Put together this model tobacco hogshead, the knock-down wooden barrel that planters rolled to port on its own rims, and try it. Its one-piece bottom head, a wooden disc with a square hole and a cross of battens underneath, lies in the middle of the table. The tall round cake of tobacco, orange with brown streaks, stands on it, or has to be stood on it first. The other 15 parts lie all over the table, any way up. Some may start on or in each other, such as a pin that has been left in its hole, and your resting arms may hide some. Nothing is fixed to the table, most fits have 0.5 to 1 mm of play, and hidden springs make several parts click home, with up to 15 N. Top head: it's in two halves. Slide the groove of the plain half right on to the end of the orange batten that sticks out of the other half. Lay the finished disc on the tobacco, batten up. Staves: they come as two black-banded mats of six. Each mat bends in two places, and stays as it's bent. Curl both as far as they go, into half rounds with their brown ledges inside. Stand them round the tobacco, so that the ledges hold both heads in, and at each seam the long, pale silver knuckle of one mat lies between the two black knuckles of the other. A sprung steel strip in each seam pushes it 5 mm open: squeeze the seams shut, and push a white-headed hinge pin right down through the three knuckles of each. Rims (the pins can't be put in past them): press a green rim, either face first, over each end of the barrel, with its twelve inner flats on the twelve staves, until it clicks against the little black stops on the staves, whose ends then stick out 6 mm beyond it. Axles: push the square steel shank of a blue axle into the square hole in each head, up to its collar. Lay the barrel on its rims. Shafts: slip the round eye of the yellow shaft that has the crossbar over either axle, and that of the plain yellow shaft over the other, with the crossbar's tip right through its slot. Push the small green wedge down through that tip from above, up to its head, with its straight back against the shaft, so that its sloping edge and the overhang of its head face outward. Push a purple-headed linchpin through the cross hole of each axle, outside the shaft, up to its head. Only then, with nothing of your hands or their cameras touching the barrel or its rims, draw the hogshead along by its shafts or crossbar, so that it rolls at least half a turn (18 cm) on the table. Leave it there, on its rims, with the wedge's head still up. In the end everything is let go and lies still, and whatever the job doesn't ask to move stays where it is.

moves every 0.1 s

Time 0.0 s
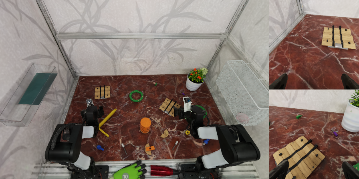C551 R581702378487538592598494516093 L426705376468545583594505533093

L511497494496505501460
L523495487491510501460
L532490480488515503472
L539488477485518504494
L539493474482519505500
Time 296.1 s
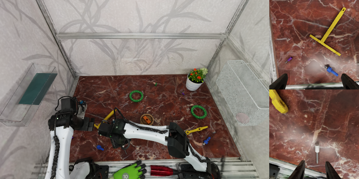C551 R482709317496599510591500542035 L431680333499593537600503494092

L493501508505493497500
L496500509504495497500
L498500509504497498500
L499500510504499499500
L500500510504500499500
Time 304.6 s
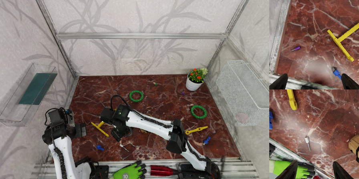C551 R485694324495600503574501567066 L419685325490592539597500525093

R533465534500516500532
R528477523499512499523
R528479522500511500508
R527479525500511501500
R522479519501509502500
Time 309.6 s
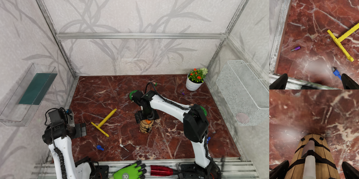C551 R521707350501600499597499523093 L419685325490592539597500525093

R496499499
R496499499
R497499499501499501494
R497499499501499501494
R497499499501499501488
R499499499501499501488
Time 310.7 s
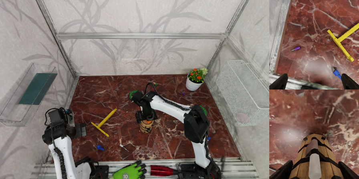C551 R520706349499600500597500524079 L419685325490592539597500525093

R500500500500500500494
R500500500500500500504
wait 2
R501497501500506500500
R503495502500511500500
R502498502500511500500
R501501503500508500500
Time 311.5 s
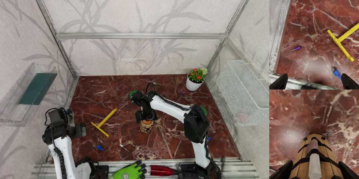C551 R520706349500600500599500517079 L419685325490592539597500525093

R501501502500504500500
R501501502
R501501502
R501501502
R502501502
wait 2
L507502500498508501494
L514504500497516501494
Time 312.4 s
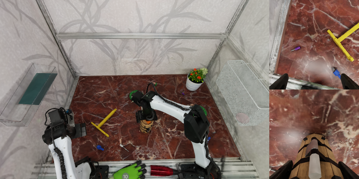C551 R520706349500600500599500515079 L420685325490592539597501523089

L519507500495523502488
L522508499495526501488
L523510498494528501488
L523511497494528501488
L524512496494529501488
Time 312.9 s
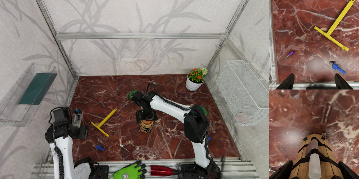C551 R520706349500600500599500515079 L427686326499593538600504493067

L524513496493529501488
L524514495493529500488
L524515495493529500488
L523515494494529500488
L524516493494530500488
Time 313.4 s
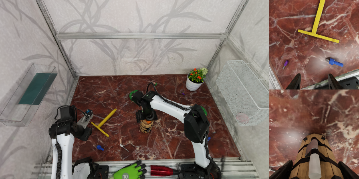C551 R520706349500600500599500515079 L435688326508594533591506460045

L524517492493530499488
L525518492493530499492
L525518491493529499500
L525518490493529499500
L524518490493529498500
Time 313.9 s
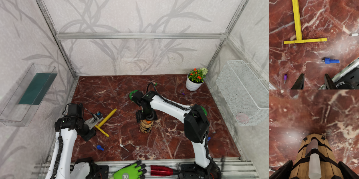C551 R520706349500600500599500515079 L443691327517596524572504431035

L524518489493529498500
L524518489494529498500
L525517489494530497500
L524517489495529497500
L524517490495529497500
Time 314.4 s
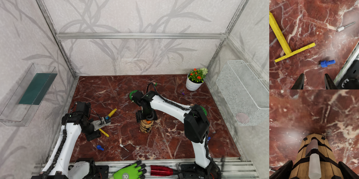C551 R520706349500600500599500515079 L452694326525596513544501410035

L524516490495529497500
L524517490495529496500
L524516490495529496500
L524514490496529495500
L524514489496529495500
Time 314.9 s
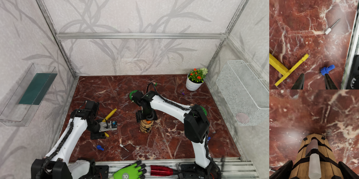C551 R520706349500600500599500515079 L460698325529596501511498401035

L523513490496529495500
L523512490497529494500
L523512490497529494500
L522511491497529493500
L522511490497529493500
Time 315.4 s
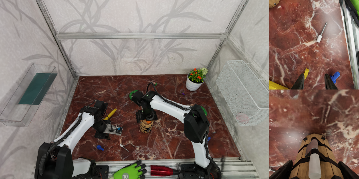C551 R520706349500600500599500515079 L468703324532594490476497403035

L521512490497529492500
L519512488497527492500
L515510489497521494500
L512509489497516495500
L510508489496513495500
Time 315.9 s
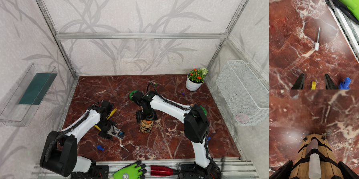C551 R520706349500600500599500515079 L474706323533593482452500412035

L509509488495511496500
L508510487495510496500
L508510486495509497500
L507510485494509497500
L505509484493507498500
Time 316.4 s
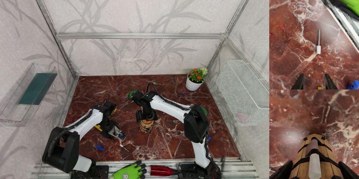C551 R520706349500600500599500515079 L476708323533592480443503418035

L503508484493505498500
L502506484493503498500
L501505484493503499500
L501505483492502499500
L500506483492502499500
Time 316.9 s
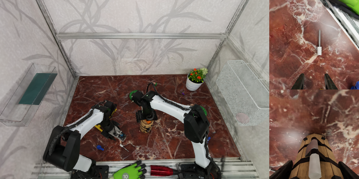C551 R520706349500600500599500515079 L477709323534592479441504419035

L500505484493502500500
L499504486494501500500
L499501490496501501500
L498501494
L499500497
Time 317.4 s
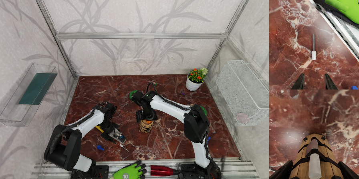C551 R520706349500600500599500515079 L477710320534590474440499420035

hold
hold
hold
hold
L504510499
L507517497500500500500
